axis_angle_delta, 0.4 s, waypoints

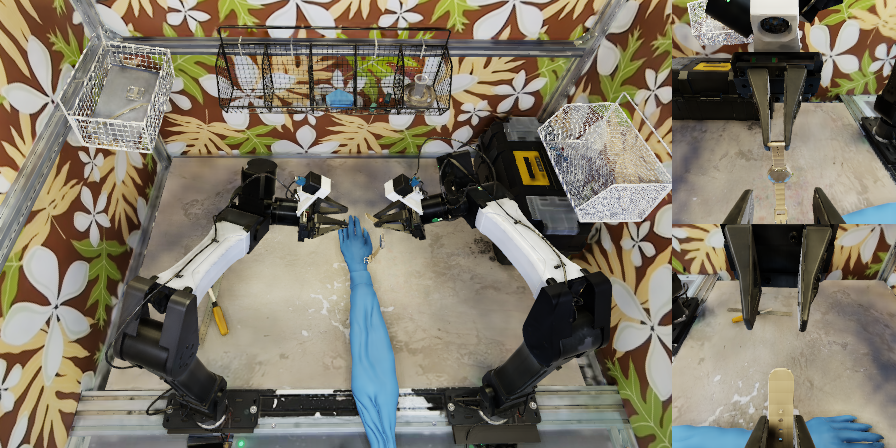R 331 -57 259, 0 92 -39, 100 -1 -1, 13. L 327 23 280, -2 -99 -15, -100 2 2, 36. Camera -118 50 943, 54 -2 -84, -1 -100 1

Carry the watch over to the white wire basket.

right position: 0.0 0.0 0.0; rotation: 0.42 -0.90 -0.09 0.1; gripper: 0.9
left position: 0.3 -2.0 -0.4; rotation: 0.40 0.84 0.37 0.6; gripper: 3.6
